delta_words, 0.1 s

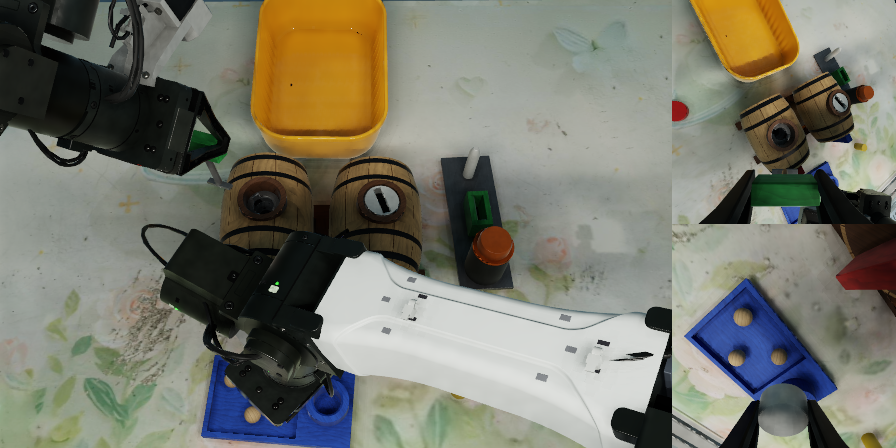R -46 656 181, -9 99 8, 68 0 73, 34. L -121 499 345, 48 81 32, 83 -31 -46, 44. Camera 730, 0 89 46, 100 0 0

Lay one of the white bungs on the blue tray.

R left 29 down 16 near 1 tipnear 5 ccw 2 tipright 6 close 34 L left 9 down 7 near 2 tipnear 1 ccw 1 tipleft 3 close 44
